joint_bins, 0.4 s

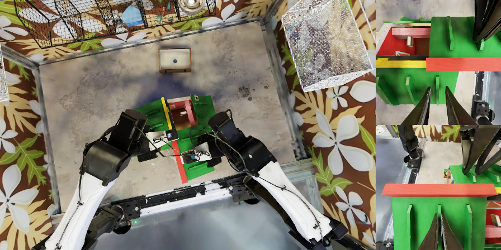R joints 26 74 67 -58 -42 -58, 201 -75 226, -3 73 -69, 100 5 1, 5. L joints -38 100 103 -75 18 45, 267 27 234, 3 -41 -91, -100 -6 -1, 27. Camera 248 -70 867, 8 -2 -100, -21 -98 0

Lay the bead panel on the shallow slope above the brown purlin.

128 128 128 128 128 128 0 147 116 136 102 133 147 77
